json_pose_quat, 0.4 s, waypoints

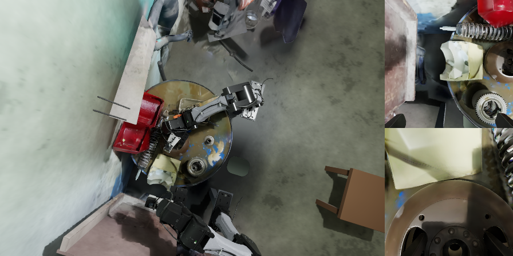R 343 38 42, 15 63 -76, 97 -24 -1, 58. L 276 247 303, 45 0 -89, -2 -100 0, 92. Camera 253 -5 1177, 2 -5 -100, -96 -30 0
{"right": {"position": [0.343, 0.038, 0.042], "rotation": [0.217, -0.739, -0.577, -0.271], "gripper": 0.058}, "left": {"position": [0.276, 0.247, 0.303], "rotation": [0.000, 0.972, -0.010, 0.233], "gripper": 0.092}}

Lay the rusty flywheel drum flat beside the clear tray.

{"right": {"position": [0.339, 0.031, 0.088], "rotation": [0.210, -0.756, -0.573, -0.236], "gripper": 0.017}}
